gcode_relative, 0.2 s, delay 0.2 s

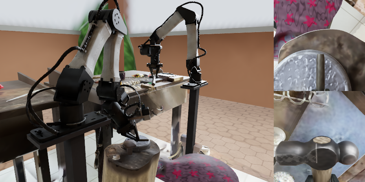R 267 -354 211, 0 1 -100, -83 -56 0, 20. L 9 118 38, -45 -39 -80, -66 75 1, 9. Camera -448 643 407, 64 -73 -23, -75 -66 0

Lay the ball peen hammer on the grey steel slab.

T1 G91 G1 X-1.1 Y0.5 Z1.4 A0.5 B-0.1 C-0.5 S0.0
T2 G91 G1 X0.0 Y0.0 Z0.0 A0.0 B0.0 C0.0 S0.0
